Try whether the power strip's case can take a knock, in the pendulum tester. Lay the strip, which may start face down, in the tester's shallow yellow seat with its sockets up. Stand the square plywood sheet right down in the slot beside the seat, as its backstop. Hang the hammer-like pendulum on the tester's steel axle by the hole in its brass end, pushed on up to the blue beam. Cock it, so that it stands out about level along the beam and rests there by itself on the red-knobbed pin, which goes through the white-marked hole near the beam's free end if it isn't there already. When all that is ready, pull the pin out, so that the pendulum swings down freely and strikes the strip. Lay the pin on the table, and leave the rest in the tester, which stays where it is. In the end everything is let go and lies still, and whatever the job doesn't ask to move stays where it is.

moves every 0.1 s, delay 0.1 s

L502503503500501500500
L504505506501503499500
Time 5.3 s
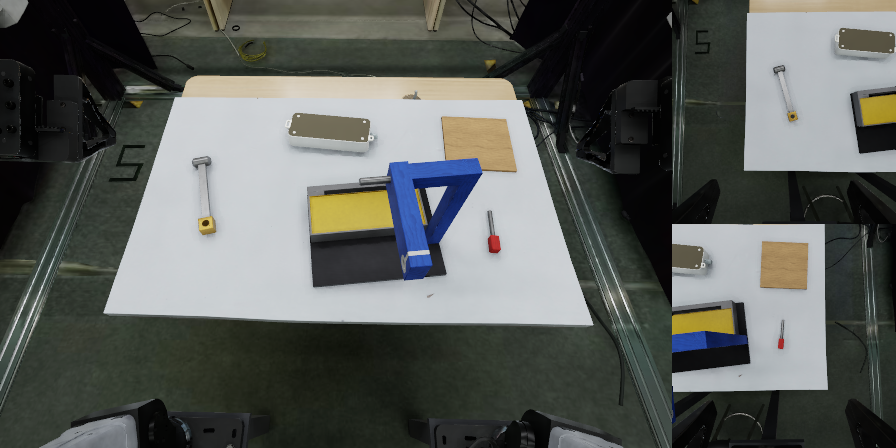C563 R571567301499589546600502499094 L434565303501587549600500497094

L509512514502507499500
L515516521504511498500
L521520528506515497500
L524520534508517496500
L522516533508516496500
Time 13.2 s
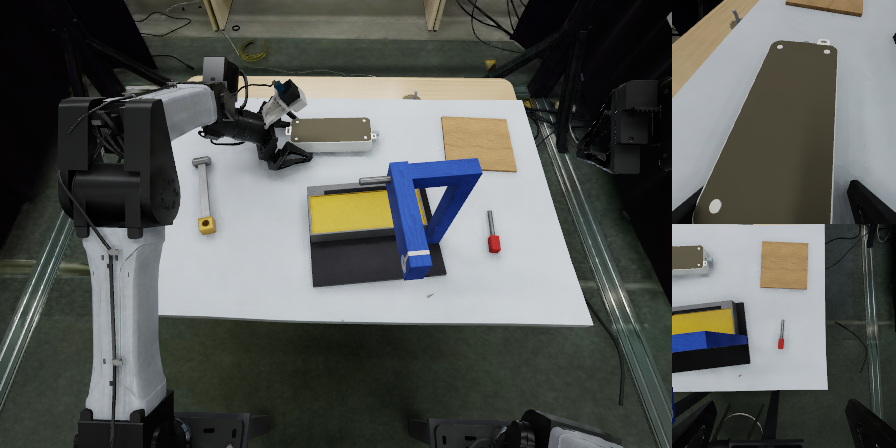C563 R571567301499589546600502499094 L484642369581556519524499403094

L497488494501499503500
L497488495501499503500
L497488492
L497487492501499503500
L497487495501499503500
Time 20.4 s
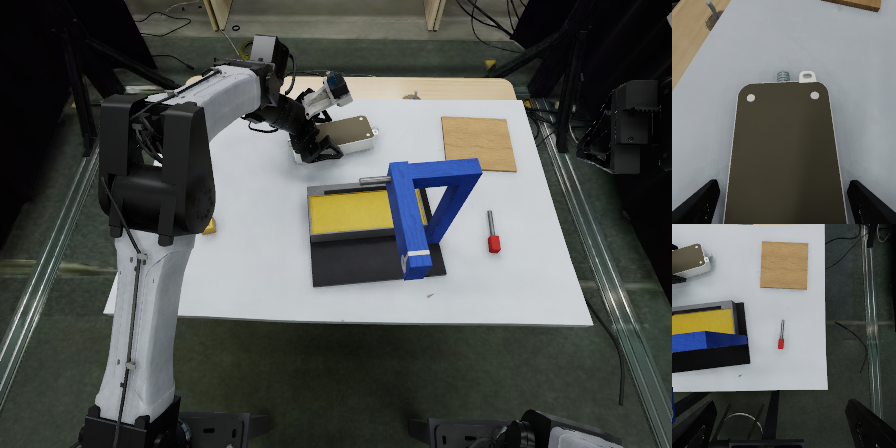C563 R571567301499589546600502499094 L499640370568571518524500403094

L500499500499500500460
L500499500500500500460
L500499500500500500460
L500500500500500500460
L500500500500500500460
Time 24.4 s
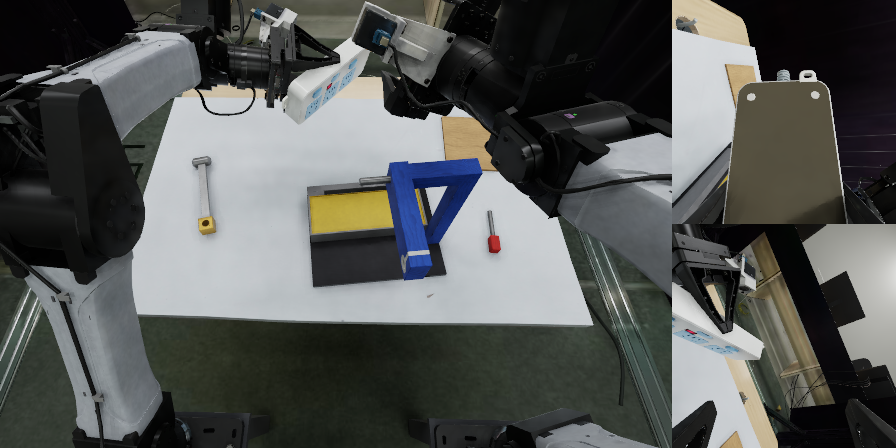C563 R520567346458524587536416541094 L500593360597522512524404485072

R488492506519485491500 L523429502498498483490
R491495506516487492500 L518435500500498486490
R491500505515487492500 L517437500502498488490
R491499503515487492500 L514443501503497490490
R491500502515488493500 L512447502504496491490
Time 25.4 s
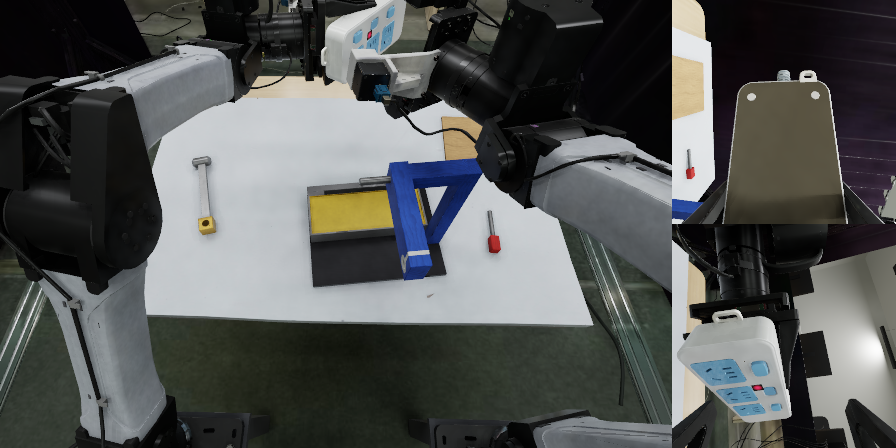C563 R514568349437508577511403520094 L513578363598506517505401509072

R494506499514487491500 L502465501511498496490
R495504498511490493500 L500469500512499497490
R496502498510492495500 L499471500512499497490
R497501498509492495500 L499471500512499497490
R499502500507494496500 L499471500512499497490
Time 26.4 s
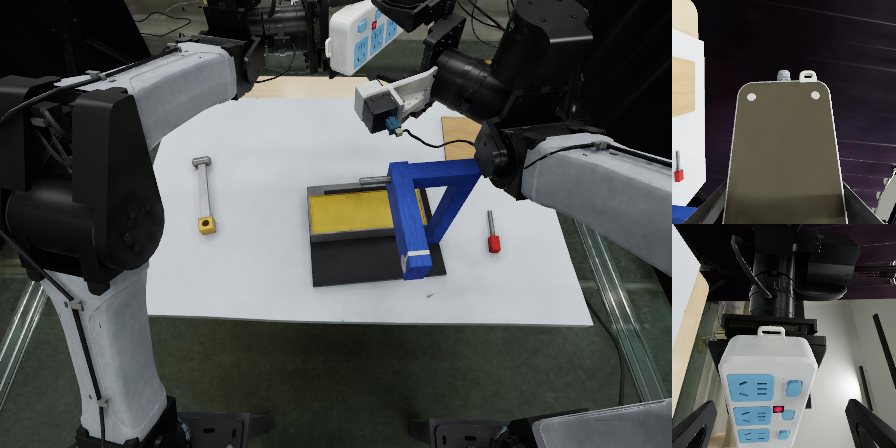C563 R511570349425504566499400505094 L514576364598505518503401511072

R503500502 L499472500513499498490
R503500502 L499473500513499498490
R503500502 L499473500513499498490
R503500503 L499475499512499498490
R503500503 L499477499511499498490
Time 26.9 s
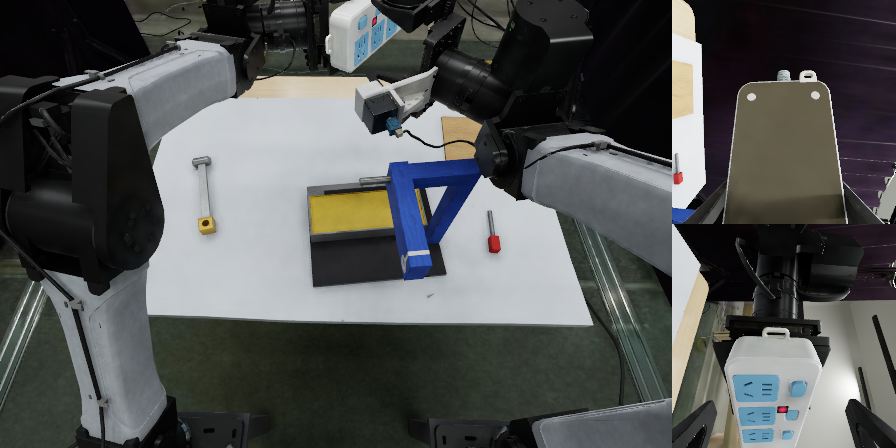C563 R511570349425504566498400504094 L514575364598504518502400510072

R502500502 L499478498510499498490
R501500502 L499478498510500498490
R501500502 L499479498510500498490
R501500502 L499479498509500498490
R501500502 L499479498509500498490
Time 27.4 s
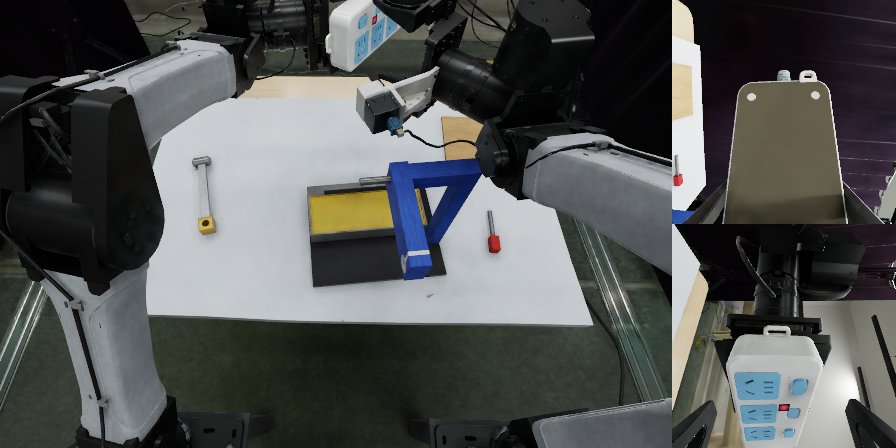C563 R512570349425504566498400504094 L514574364598504519502400508072

R501500502 L499479498509500498490
L499479498509500498490
L499479498509500498490
L499480498509500498490
L499480498509500498490
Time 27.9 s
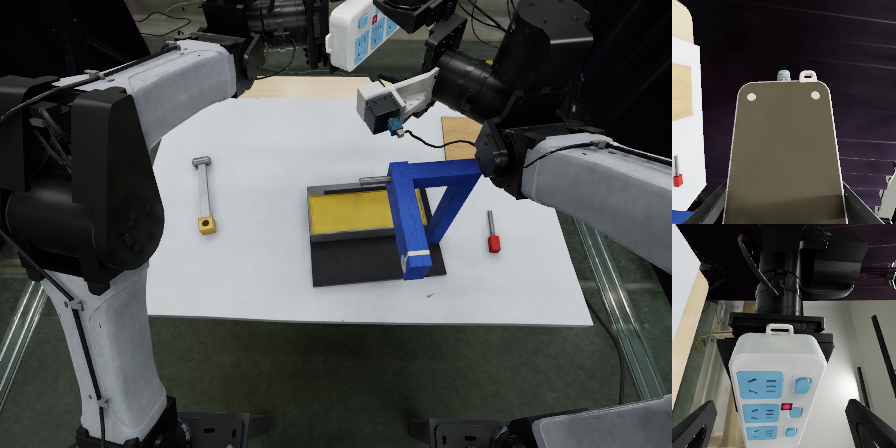C563 R512571349425504566498400504094 L514574364598503519502400508072

L499481498508500499490
L499482498507500499490
L499483498507500499490
L499485498506500499490
L499486497506500499490
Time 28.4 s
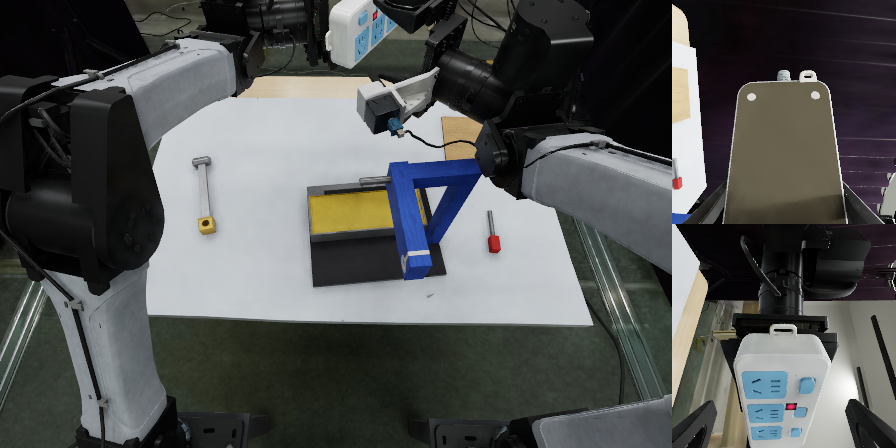C563 R512571349425504566498400503094 L514573365598502519501400505072

L499485497506500499490
L499485498506500499490
L499486497506500499490
L499486498506500499490
L499485498506500499490
R501500500 L503489497505500499490
R502501501 L506493496504501499490
R503500501499501501500 L512493493504502499490
R503500501 L516493490504503499490
R502500501 L512493492504503499490
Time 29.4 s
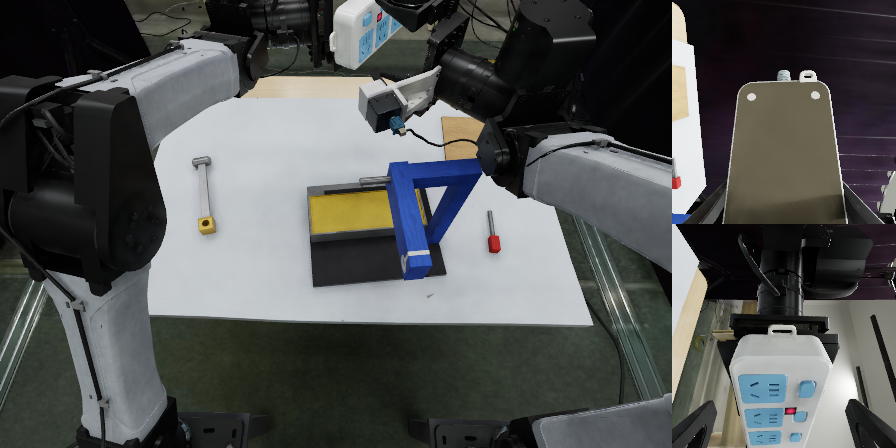C563 R513570350425503566498400503094 L517573363599502517501400505072

R503500501498501502500 L511493493504502499490
R503500501 L508493494504502499490
R503500501498501502500 L508493495504502499490
R502500501498501502500 L507493495504501499490
R502500500498501503500 L507493495504501499490
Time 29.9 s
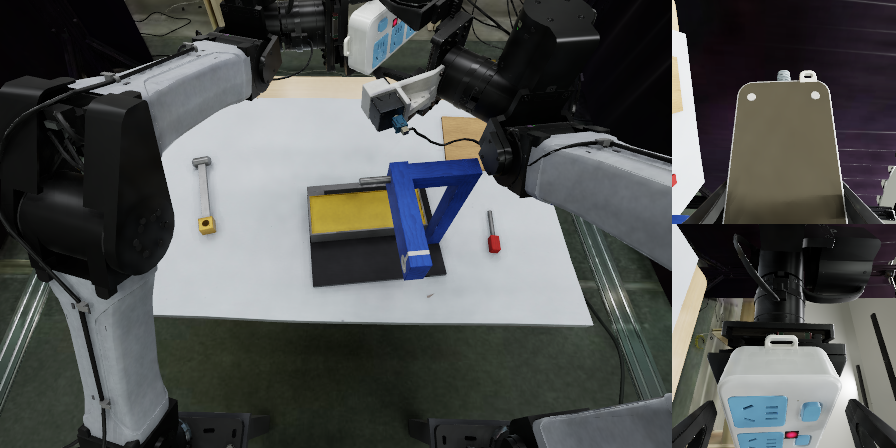C563 R514570350426503567498400503094 L521572361599502513502400505072

R502500501498501503500 L507493495504501499490
R503500501497501503500 L507493495504501499490
R503502501497501502500 L505493496504501499490
R502502500497501502500 L504493497504501499490
R501502500497500502500 L502493498504500499490
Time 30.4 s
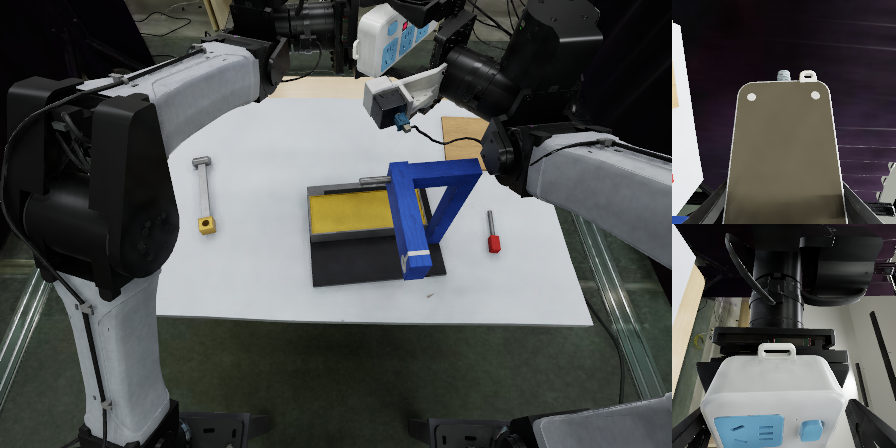C563 R514570350426503567499400503094 L524572359599502511502400505072

R500502500497500502500 L501493499504500499490
R500502500497500502500 L501493499504500499490
R500502500497500502500 L501493499504500499490
L500493499504500499490
L500493499504500499490
L500494499504500499490
L500494500503500499490
L500494499503500499490
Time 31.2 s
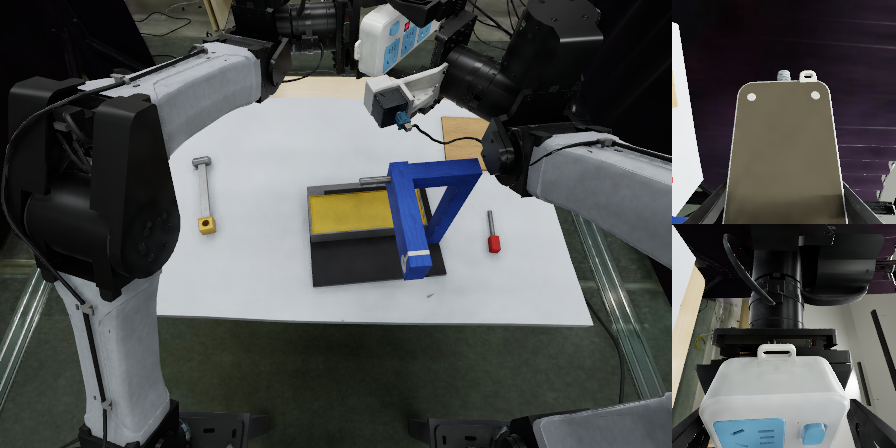C563 R515570350426503567501400505094 L525572359599502511502400504072

L500494499503500499490
L500494500503500499490
L500495499503500499490
L500495500
L500495500
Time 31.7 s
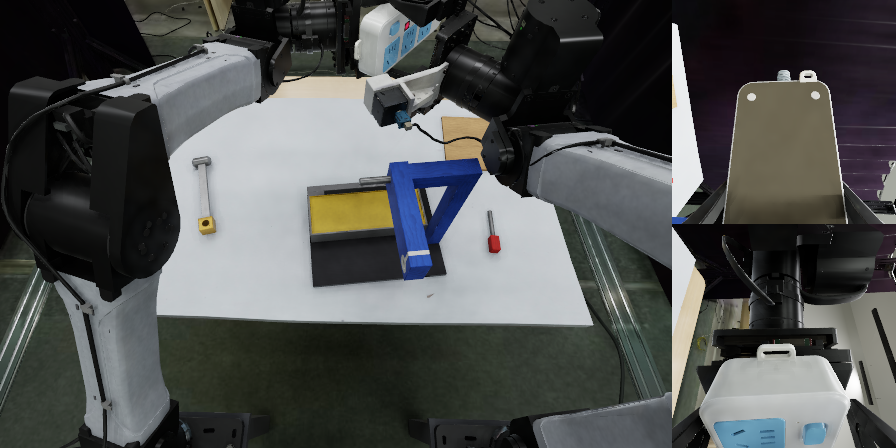C563 R515570350426503567502400506094 L525572359599502511501400504072

L500495499
L500495499
L500495499
L500495500
L500495499
L500496499
L500496500
L500496500
L500497500
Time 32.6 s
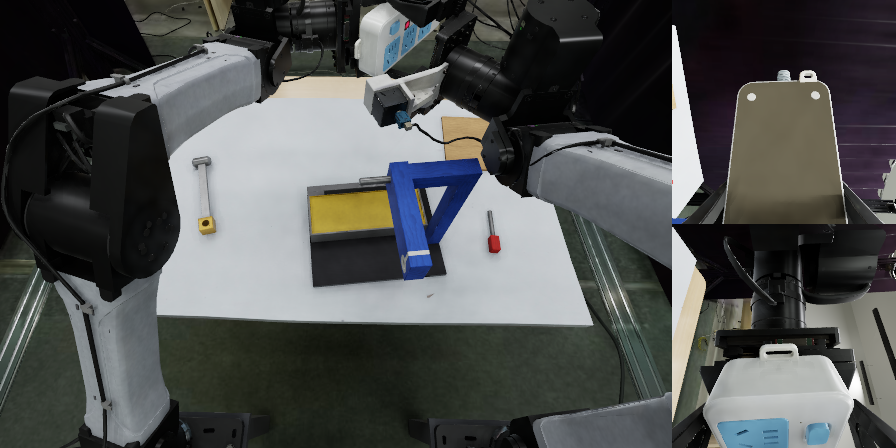C563 R515570350426503567502400506094 L525572359599501511501400503072

L500497499
L500497499
L500496499
R500500500501500499460 L500497499
R500500499501500499460 L500497500
R500500499501500499460 L500497499
R500500499501500500460 L500497500
R500499500501500500460 L500497500
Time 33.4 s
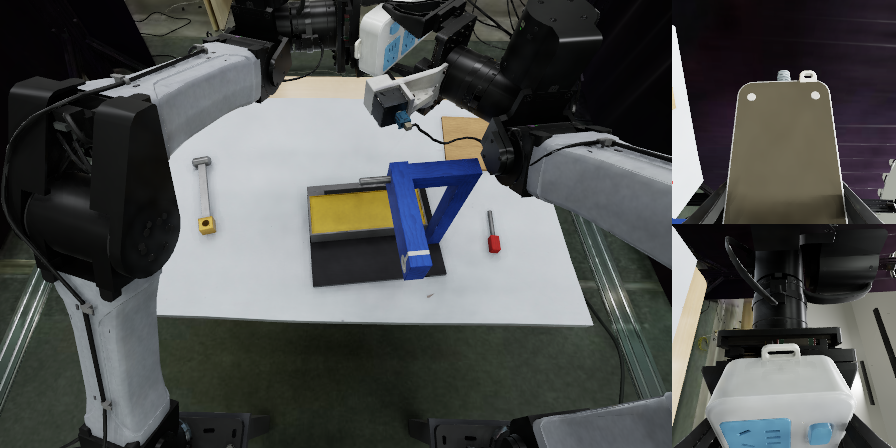C563 R515570350426503567501400506072 L525572359599501511501400503072

R500500499501500500460 L500497500
R500500499 L500497499
R500500499 L500497499
L500497500
L500497500
L500497499
L500497500
L500497500
L500497500
L500497500
L499497500
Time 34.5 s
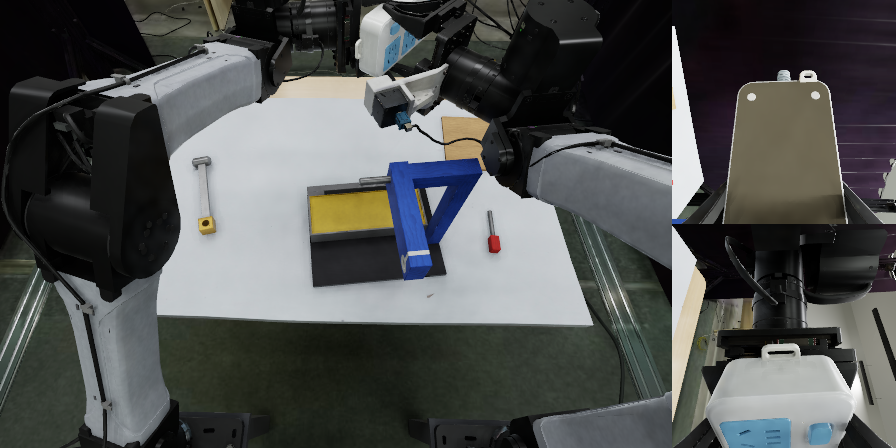C563 R515570350426503567501400506072 L525572358599501511501400502072

L499497500
L499498500
L499498500
L499498500
L499498500
L499498500
L499498500
L499498500
L499498500
hold
L499498500
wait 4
L500498499500500500523
L500498499500500500523
L500499499500500500520
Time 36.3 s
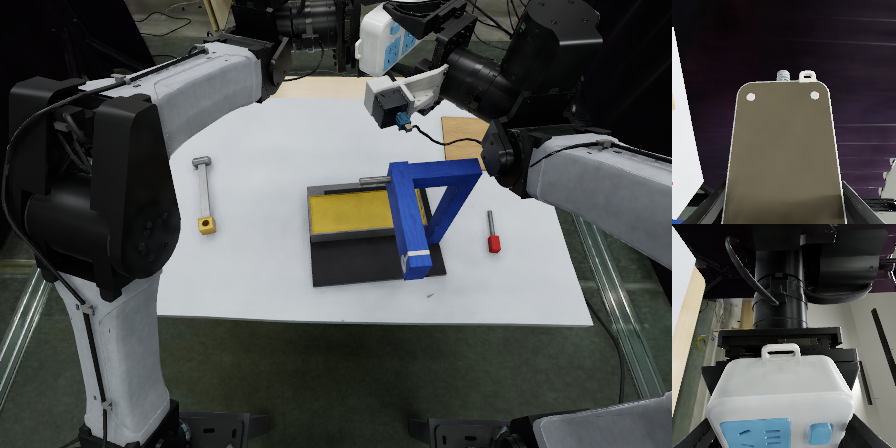C563 R515571350426503567501400506072 L525571358599501511500400501084

R500494501
R500494501
R500494501
R500494501
R500494501
R500494501
R500494501
R500494501
R500494501
R500494501
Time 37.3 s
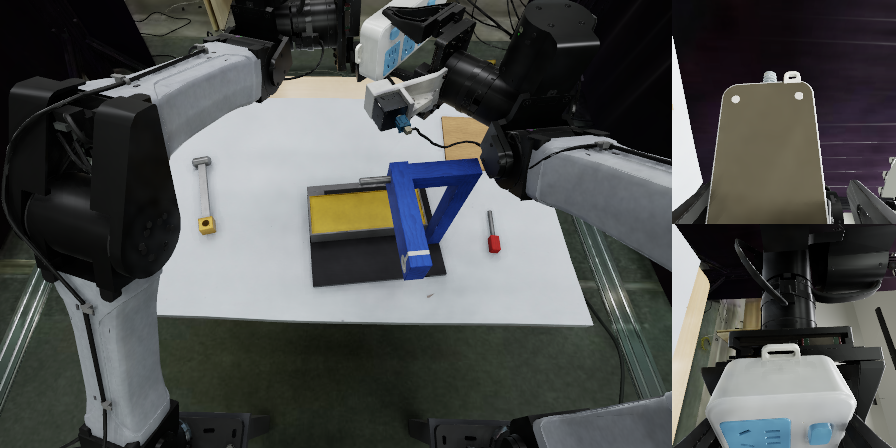C563 R515572350426504567501400508072 L525571359599500511500400501094

R500495501
R500496501
R500497500
R500498500
R500498500
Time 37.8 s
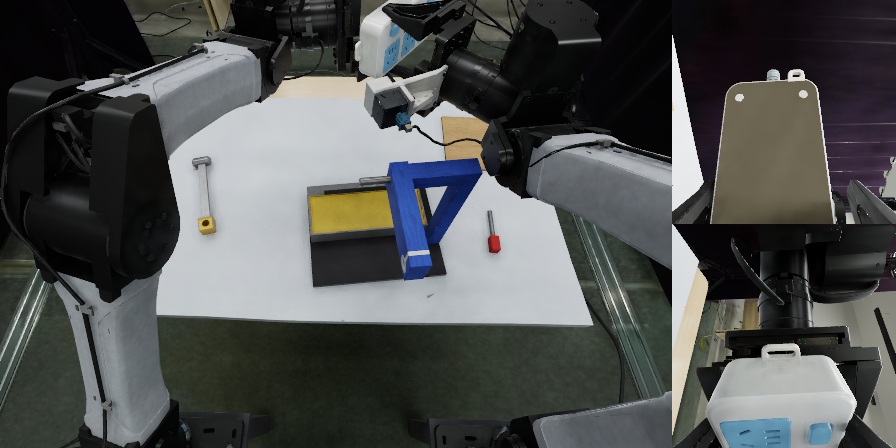C563 R515571350426504567501400507072 L525570358599500511500400501094

R500498500
R500498500
R500498500
R500498500
R500498500
R500498500
R501498500
R500498500
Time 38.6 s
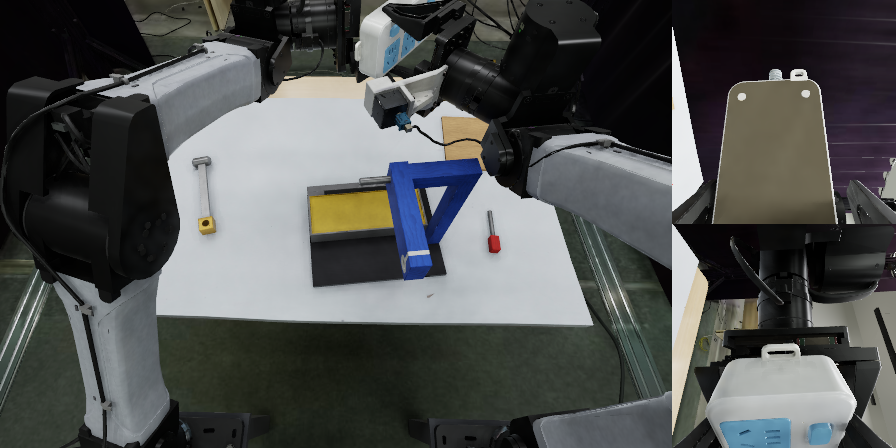C563 R515571350426503567501400507072 L525571358599501511501400502094

R500498500
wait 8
L497500501
L494500502
L487499503
L481500504
L469501508502499501500
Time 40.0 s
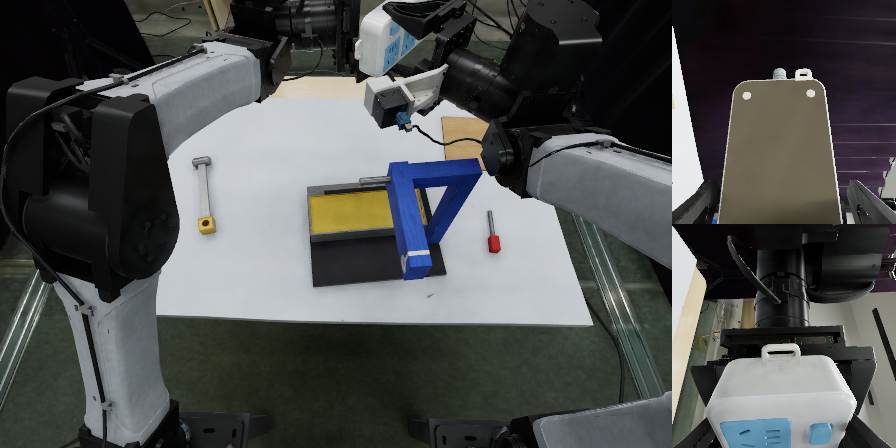C563 R515571350426503567502400506072 L524571358599501510501400502094

R499501500499500499490 L461502511503498501500
R498504500497501498490 L457505512507497503500
R497507500495502497490 L457508512509496504500
R497507500494503497490 L468508508509497504500
R494511500492504495490 L470512508511496505500
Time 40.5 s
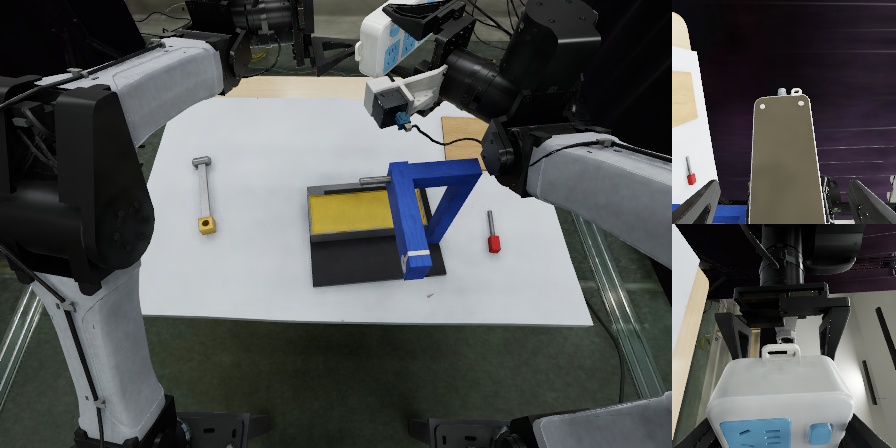C563 R515572351427505568501400508072 L508573364599503517503400497094

R492513500489505493490 L469514509513495506500
R493511499490505493490 L471514508513496506500
R492514499487506492490 L465515510514494507500
R492518499485507490490 L463517510516493509500
R493516499486506491490 L469516508515494508500
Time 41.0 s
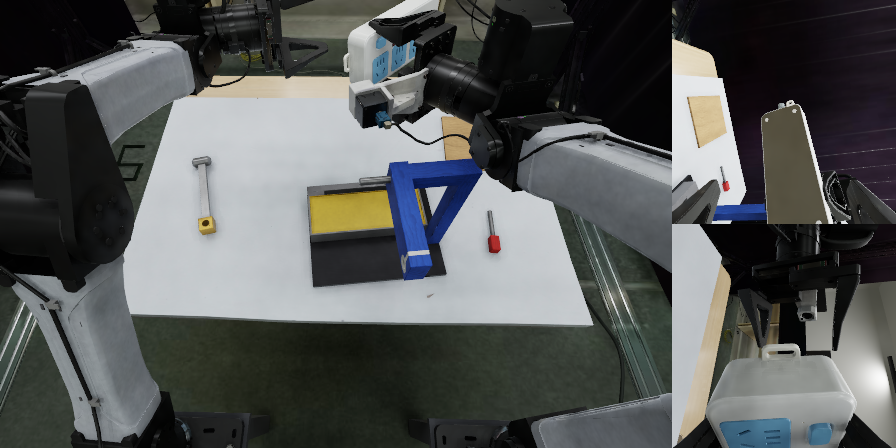C563 R511578352431519570495402521072 L496578368597507525511402483094

R492519499484507490490 L467518508516494510500
R492526501482508489490 L465520508517494511500
R493526500483507490490 L470517506515494510500
R492533501481507489490 L467519505516494512500
R494541501477508488490 L465521504517495514500
